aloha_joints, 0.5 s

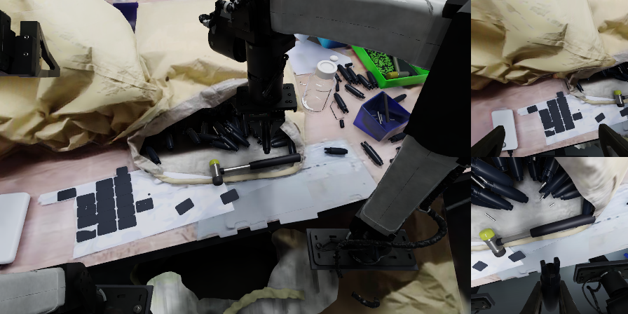R joints 46 98 86 -86 -1 47, 225 -112 142, -13 -7 -99, -22 -97 10, 17. L joints 13 77 99 -83 5 10, 280 253 307, 48 -9 -87, -18 -98 0, 94. Camera -83 16 553, 53 -12 -84, -20 -98 1
[0.228, 1.335, 1.721, -1.453, 0.096, 0.178, 1.00, 0.803, 1.711, 1.493, -1.506, -0.011, 0.817, 0.18]

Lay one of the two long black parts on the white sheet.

[0.228, 1.335, 1.721, -1.453, 0.096, 0.178, 1.00, 0.986, 1.855, 1.645, -1.531, -0.081, 1.020, 0.00]
